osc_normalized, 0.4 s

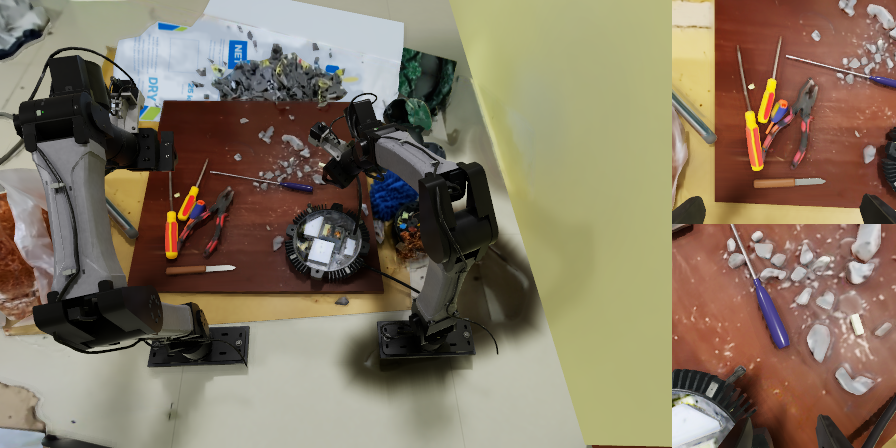R 379 -50 121, 30 47 -83, 80 -60 -6, 39. L 275 292 321, 48 0 -88, 1 -100 1, 92. Camera -190 -28 888, 49 -3 -87, -4 -100 2

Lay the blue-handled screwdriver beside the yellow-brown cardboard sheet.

[0.113, 0.245, -0.182, 0.030, -0.035, 0.278, 0.28, 0.000, 0.000, 0.000, 0.000, 0.000, 0.000, -1.00]
